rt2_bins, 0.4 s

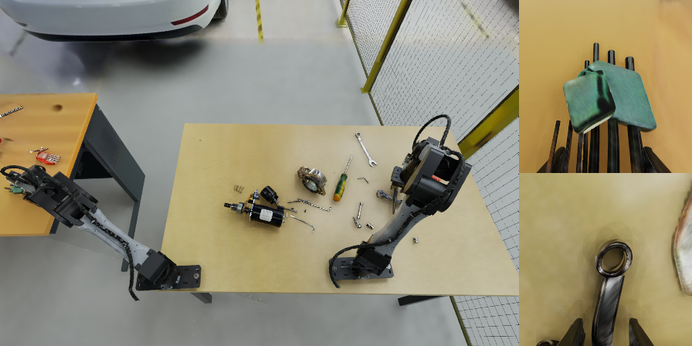R 284 -521 22, 3 -1 -100, -46 -89 0, 34. L 335 856 16, 24 83 -50, 96 -29 -1, 55. Camera -185 38 957, 52 -3 -86, -5 -100 1

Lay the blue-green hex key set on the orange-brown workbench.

0 128 127 128 128 128 127 174 128 128 127 128 128 128 200
